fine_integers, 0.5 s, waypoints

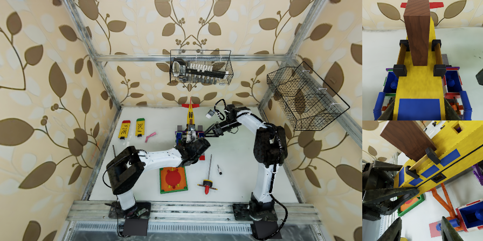R 358 -87 172, -17 89 -42, 74 -17 -65, 46. L 338 1 161, 88 0 -47, -1 -100 -1, 44. Camera -124 31 871, 64 3 -77, 2 -100 -2
35804,-8661,17193,-18021,-9327,-3715,4583,33823,128,16065,-26900,169,-16144,4434

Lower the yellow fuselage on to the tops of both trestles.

35804,-8663,17205,-18017,-9325,-3718,4654,33827,25,15347,-27051,181,-16132,0
